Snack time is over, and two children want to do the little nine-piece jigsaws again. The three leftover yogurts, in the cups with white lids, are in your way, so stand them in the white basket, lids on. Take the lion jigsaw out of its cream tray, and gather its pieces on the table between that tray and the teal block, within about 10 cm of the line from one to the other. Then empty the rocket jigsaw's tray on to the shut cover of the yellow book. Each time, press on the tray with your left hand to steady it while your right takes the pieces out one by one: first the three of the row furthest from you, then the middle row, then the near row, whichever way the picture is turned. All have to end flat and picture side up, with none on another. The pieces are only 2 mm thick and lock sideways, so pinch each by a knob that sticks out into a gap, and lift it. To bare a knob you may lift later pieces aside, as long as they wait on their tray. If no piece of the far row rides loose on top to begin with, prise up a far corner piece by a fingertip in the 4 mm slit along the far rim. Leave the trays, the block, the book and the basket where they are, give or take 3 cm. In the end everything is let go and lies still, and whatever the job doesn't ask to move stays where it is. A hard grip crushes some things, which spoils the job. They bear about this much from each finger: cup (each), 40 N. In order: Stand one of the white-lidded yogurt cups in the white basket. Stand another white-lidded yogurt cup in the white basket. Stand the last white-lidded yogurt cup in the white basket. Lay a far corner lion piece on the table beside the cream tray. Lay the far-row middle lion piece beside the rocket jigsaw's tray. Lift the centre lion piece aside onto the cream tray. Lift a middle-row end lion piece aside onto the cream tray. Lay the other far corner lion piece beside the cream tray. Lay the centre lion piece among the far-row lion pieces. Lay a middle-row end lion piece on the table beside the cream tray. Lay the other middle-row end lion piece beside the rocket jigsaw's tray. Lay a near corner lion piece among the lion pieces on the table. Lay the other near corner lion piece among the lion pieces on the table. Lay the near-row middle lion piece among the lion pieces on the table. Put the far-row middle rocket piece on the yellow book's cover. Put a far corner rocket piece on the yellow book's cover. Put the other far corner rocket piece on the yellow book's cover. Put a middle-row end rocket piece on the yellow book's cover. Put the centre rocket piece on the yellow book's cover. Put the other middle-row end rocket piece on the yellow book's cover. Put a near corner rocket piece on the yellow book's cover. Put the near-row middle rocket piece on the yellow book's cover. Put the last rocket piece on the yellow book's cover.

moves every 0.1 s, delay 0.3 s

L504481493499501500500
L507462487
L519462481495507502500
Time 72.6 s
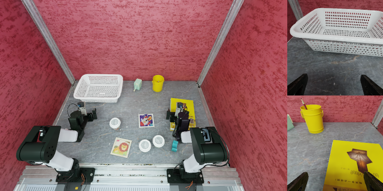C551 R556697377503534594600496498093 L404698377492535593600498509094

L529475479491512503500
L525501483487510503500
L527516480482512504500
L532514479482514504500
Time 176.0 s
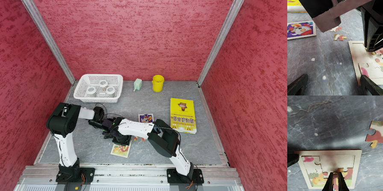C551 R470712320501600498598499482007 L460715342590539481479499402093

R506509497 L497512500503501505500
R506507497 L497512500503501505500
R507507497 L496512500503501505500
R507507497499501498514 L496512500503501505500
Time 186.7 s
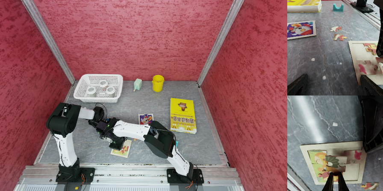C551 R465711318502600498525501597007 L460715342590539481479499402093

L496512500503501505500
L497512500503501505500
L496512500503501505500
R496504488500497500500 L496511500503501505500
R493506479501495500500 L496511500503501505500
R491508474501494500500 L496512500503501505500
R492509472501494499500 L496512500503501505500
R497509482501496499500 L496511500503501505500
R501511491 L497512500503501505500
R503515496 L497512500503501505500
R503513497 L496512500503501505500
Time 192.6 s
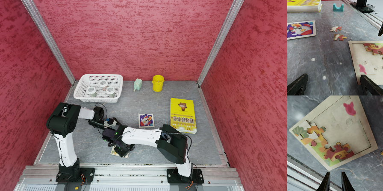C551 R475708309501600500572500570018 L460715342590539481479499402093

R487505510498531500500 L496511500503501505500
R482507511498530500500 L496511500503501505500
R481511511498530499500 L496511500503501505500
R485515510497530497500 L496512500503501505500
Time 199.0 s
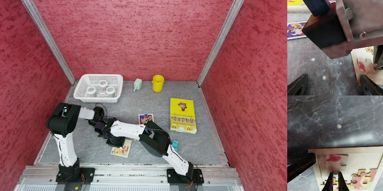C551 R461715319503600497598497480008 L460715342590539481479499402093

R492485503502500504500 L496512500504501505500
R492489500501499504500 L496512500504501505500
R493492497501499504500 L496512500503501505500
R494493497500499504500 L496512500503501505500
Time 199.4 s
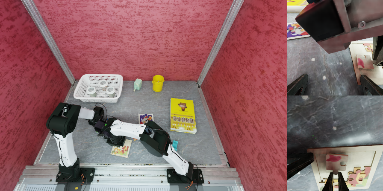C551 R461713320504600498598495480008 L460715342590539481479499402093

R495493498500499504500 L496511500503501505500
R495494499500500503500 L496511500504501505500
R495495498 L496512500504501505500
R496498498 L496511500503501505500
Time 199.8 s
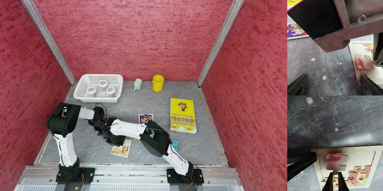C551 R461712321504600498598496480008 L460715342590539481479499402093

R497499499 L496511500503501505500
R497499499 L496511500504501505500
R498499499 L497511500504501505500
R498499499 L497512500503501505500
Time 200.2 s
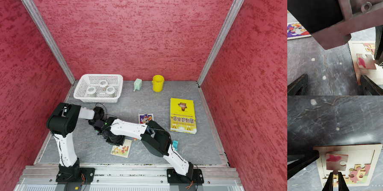C551 R461711321503600499598497480008 L460715342590539481479499402093

L496512500503501505500
L496512500503501505500
L496511500504501505500
L496511500504501505500
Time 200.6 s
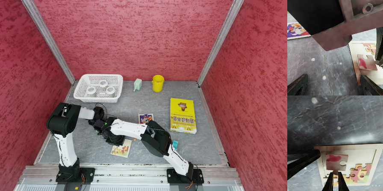C551 R460711321502600498598498480008 L460715342590539481479499402093

L496512500503501505500
R515502497 L496512500503501505500
R530503494500499500500 L496511500503501505500
R544505491 L496511500504501505500
R532504494 L496511500503501505500
R529507497501498500500 L496512500503501505500
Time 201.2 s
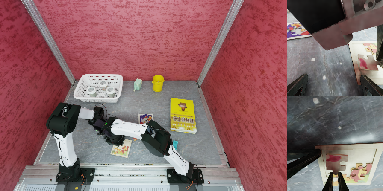C551 R463711319501600498598498479008 L460715342590539481479499402093

R531510498 L497512500503501505500
R540512496500498498500 L497511500504501505500
R536509498 L496511500503501505500
R526511500 L496512500503501505500
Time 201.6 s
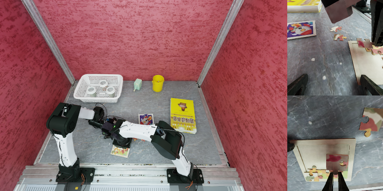C551 R473710316500600499598499481008 L460715342590539481479499402093

R520516500 L496512500503501505500
R518519500500498498500 L496511500504501505500
R514516501500498498500 L496511500503501505500
R509511502 L496512500503501505500
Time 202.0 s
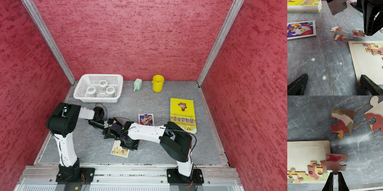C551 R482711314500600499598500481008 L460715342590539481479499402093

R506507502 L496511500504501505500
R507507502 L496511500504501505500
R508507501 L497511500503501505500
R509507501499499497514 L497511500503501505500
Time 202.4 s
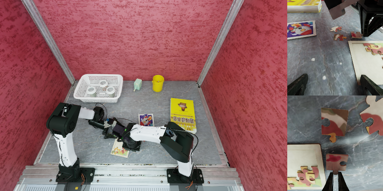C551 R484713314500600499598500482008 L460715342590539481479499402093

R508506501499499497511 L496512500503501505500
R506504501500499498507 L496511500504501505500
R504504499 L496511500504501505500
R503503499 L496512500503501505500
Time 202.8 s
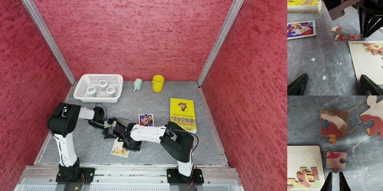C551 R485714315500600499598500482019 L460715342590539481479499402093

L496512500503501505500
R500498501 L496511500504501505500
R500495501 L496511500503501505500
R500489500 L496512500503501505500
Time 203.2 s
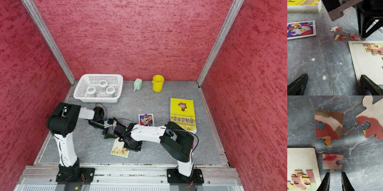C551 R486715314502600498599498483019 L460715342590539481479499402093

R500483500 L496511500503501505500
R499483501 L497511499503501505500
R497485502 L497511500504501505500
R498489501 L496511500503501505500
R499492500 L496512500503501505500
R499492501 L496512500503501505500
R498492501 L496511500504501505500
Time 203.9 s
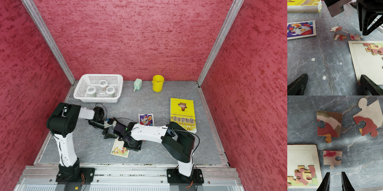C551 R486713314502600498599498483019 L460715342590539481479499402093

R498493501 L496511500504501505500
R498495501 L496512500503501505500
R500498500 L496511500503501505500
L496511500504501505500
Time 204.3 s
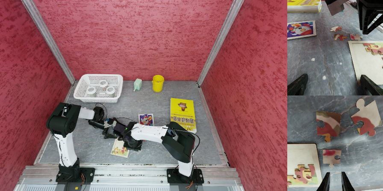C551 R486711315502600498599498483019 L460715342590539481479499402093

L496512500504501505500
L497511500503501505500
L497511500503501505500
R488499505500504501500 L496511500504501505500
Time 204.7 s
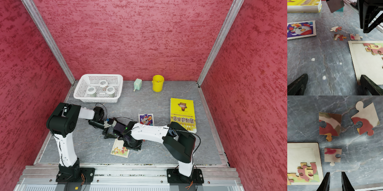C551 R486711315502600499599498483019 L460715342590539481479499402093

R478498509500506502500 L496511500504501505500
R472499512500507502500 L496512500503501505500
R477506509499507500500 L496512500503501505500
R488512503498506497500 L496511500504501505500
R492514500497505497500 L496511500504501505500
R493515498498504497500 L496511500503501505500
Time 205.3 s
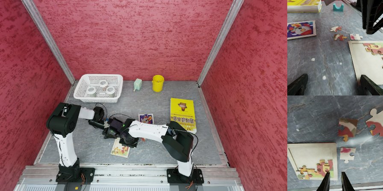C551 R477706319496600502597504478019 L460715342590539481479499402093

R492516498498504498500 L496512500503501505500
R491516497498503498500 L496512500503501505500
R490516497498503498500 L497511500504501505500
R488515497 L497511500503501505500
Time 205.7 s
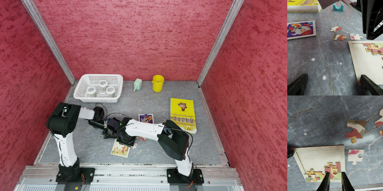C551 R475708320496600501596504473019 L460715342590539481479499402093

R489516497499502499500 L496512500503501505500
R492515496 L496512500504501505500
R494514496 L496511500504501505500
R495513497 L496511500503501505500
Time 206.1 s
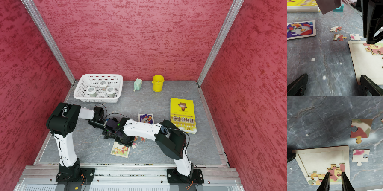C551 R473709320497600501596504471019 L460715342590539481479499402093

R495513498 L496511500503501505500
R495513498 L496511500504501505500
R496513498 L496511500504501505500
R497511498 L496512500503501505500
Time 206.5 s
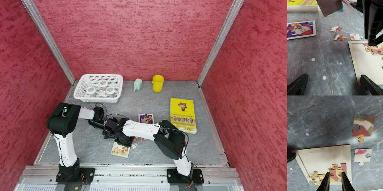C551 R472709320497600501595504470019 L460715342590539481479499402093

R497505498 L497511500503501505500
R499502499 L497511500503501505500
L496511500503501505500
L496511500504501505500
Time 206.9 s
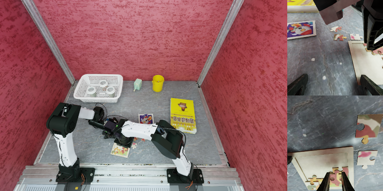C551 R471712319498600500595502470019 L460715342590539481479499402093

L496511500504501505500
L496512500503501505500
R502505498499499498500 L496512500504501505500
R502510496498499497500 L496511500504501505500
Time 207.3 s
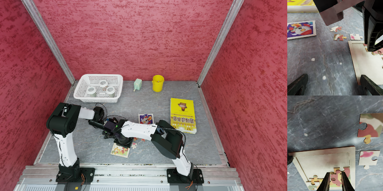C551 R471712319497600501595503470019 L460715342590539481479499402093

R503512496498499496500 L496511500503501505500
R503511497498499497500 L496512500503501505500
R502506498 L496512500503501505500
R502504498 L497511500503501505500
R502505498 L497511500504501505500
R502505498 L496511500504501505500
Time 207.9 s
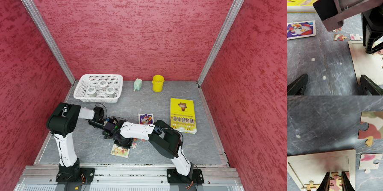C551 R472715319500600499596500471019 L460715342590539481479499402093

R502505498 L496512500503501505500
R502505498 L496512500503501505500
R502504498499500498495 L496511500504501505500
R501504498499500498495 L496511500504501505500
R501504498499500499492 L496511500504501505500
R501502498499500499493 L496511500504501505500
R502502498499500499495 L496512500503501505500
R502502498499500499495 L496512500503501505500
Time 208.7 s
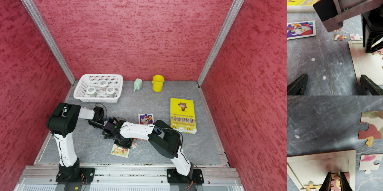C551 R471715319500600500596500471011 L460715342590539481479499402093

R502502498499500499495 L496511500504501505500
R502501498499500499495 L497511500504501505500
R501498498499500499505 L496512500503501505500
R501495498 L496511500503501505500
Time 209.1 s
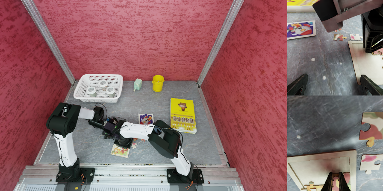C551 R471715319500600500596500471010 L460715342590539481479499402093

R501488498 L496511500504501505500
R501482498 L497511500504501505500
R501482498 L496511500504501505500
R501483498 L496511500504501505500
R501485498 L496511500504501505500
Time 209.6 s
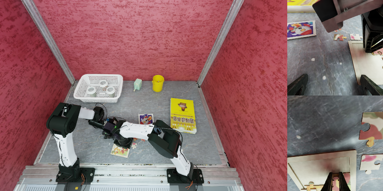C551 R471715319501600499596499471010 L460715342590539481479499402093

R501486499 L496511500504501505500
R500487499 L496511500504501505500
R498489502 L496511500504501505500
R496490503501500503500 L496511500504501505500
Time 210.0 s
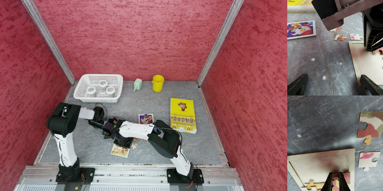C551 R472714318503600498596496471010 L460715342590539480479499402093

R496492503501500503500 L496512500504501505500
R496493503502500503500 L496512500504501505500
R497494503501500503500 L496512500504501505500
R498497503 L496512500504501505500
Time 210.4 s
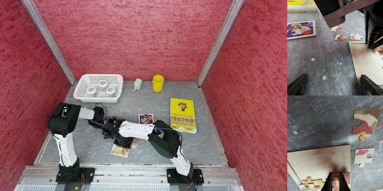C551 R472712318504600497596496471010 L460715342590539481479499402093

R499500502 L496512500504501505500
R499502502 L496511500504501505500
R499502502 L497511500504501505500
R499502501 L497511500504501505500
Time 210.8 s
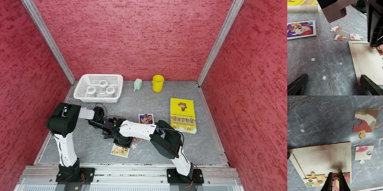C551 R472710318502600498596498471010 L460715342590539480479499402093

R499502501 L496511500504501505500
R500502500 L496511500504501505500
R501502500 L496511500504501505500
R501502499 L496511500504501505500
R502502499 L496511500504501505500
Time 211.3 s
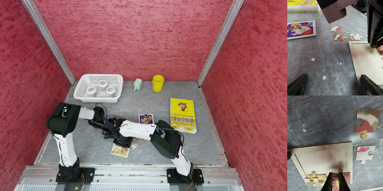C551 R471710318501600498596499471010 L460715342590539480479499402093

R502502499 L496511500504501505500
R502507508 L496511500504501505500
R502511514 L496511500504501505500
R502513517500500498500 L496511500504501505500
R502516513 L496512500504501505500
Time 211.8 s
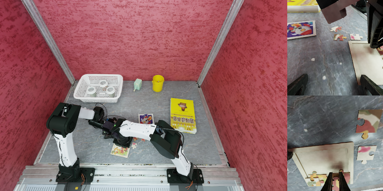C551 R471710318500600498596499472010 L460715342590539480479499402093

R500518508 L496511500504501505500
R498514504 L496511500504501505500
R499511503 L496511500504501505500
R500509503 L496512500504501505500
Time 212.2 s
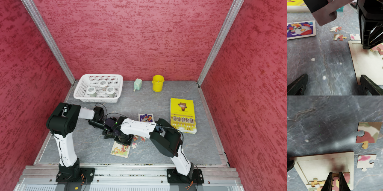C551 R472712322500600498596499471010 L460715342590539480479499402093

R501509503 L496512500504501505500
R501509502500501498514 L496511500504501505500
R501509502500501498507 L496511500504501505500
R501508502 L497511500504501505500
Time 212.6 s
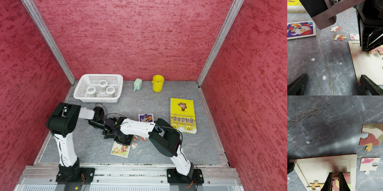C551 R471713322500600498596500472010 L460715342590539480479499402093

R501506502 L497511500504501505500
R501502502 L496511500504501505500
R501500502 L496511500504501505500
R501500502 L496511500504501505500
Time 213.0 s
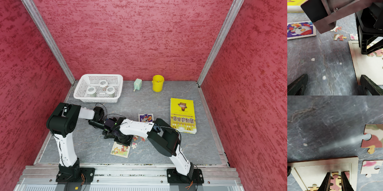C551 R471715322501600498596498472017 L460715342590539480479499402093

R501497502 L496511500504501505500
R501494502 L496511500504501505500
R501487502 L496511500504501505500
R500481501 L496511500504501505500
R501482499 L496512500504501505500
R503486498 L496511500504501505500
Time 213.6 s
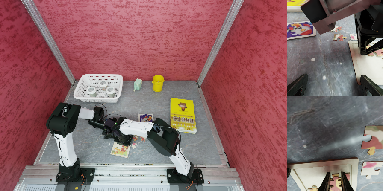C551 R471715323501600498596499472017 L460715342590539480479499402093

R504491497 L496511500504501505500
R504491497 L496511500504501505500
R502491498 L496511500504501505500
R502491498 L496511500504501505500
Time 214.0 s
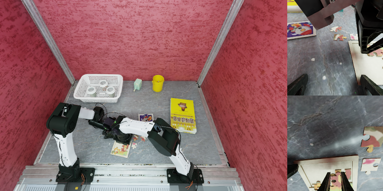C551 R471712323501600498596498471017 L460715342590539480479499402093

R501492498 L496511500504501505500
R500493499 L496512500504501505500
R499493499 L496511500504501505500
R499493500 L497511500504501505500
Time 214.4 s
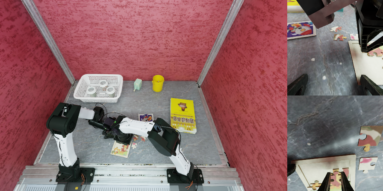C551 R471712323503600498596497471017 L460715342590539480479499402093

R498494500 L497511500504501505500
R498497500 L496512500504501505500
L496511500504501505500
L496511500504501505500
